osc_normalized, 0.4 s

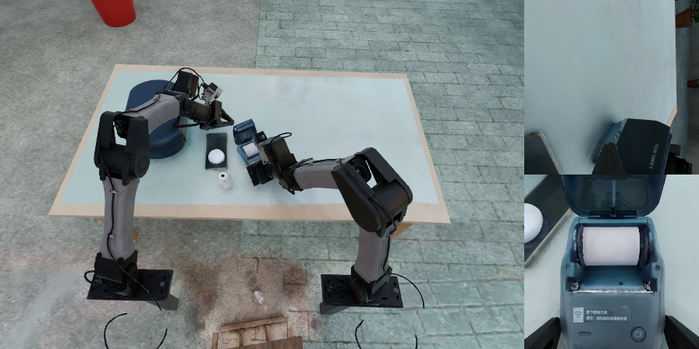R 378 -34 34, 59 36 -73, 52 -85 0, 90. L 517 78 82, 20 -79 -58, -16 -62 77, 0. Camera -132 -27 843, 51 -1 -86, 2 -100 2

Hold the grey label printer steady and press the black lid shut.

[0.002, -0.004, -0.006, 0.000, 0.000, 0.000, -0.83, 0.000, 0.000, 0.000, 0.000, 0.000, 0.000, 0.99]
